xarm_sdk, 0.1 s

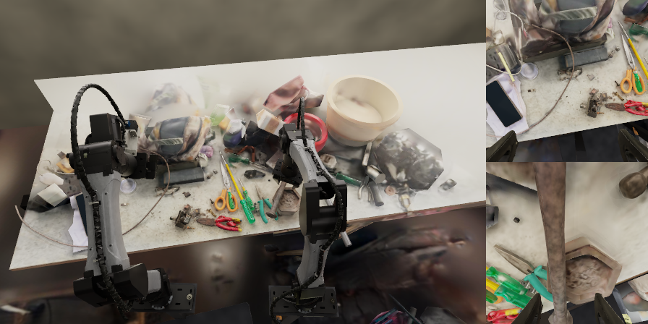R 357 -177 102, -1 -1 -100, -37 -93 2, 50. L 278 270 307, 49 2 -87, 0 -100 -2, 93. Camera -156 -21 972, 57 0 -82, 2 -100 2
right.set_servo_cartesian([357.4, -176.6, 101.8, 179.1, 0.5, -21.9])
right.set_gripper_position(460)
left.set_servo_cartesian([277.5, 269.5, 307.0, -178.7, -29.3, -0.5])
left.set_gripper_position(850)

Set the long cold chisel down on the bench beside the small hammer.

right.set_servo_cartesian([362.1, -169.4, 97.9, 179.3, 0.9, -21.9])
right.set_gripper_position(453)
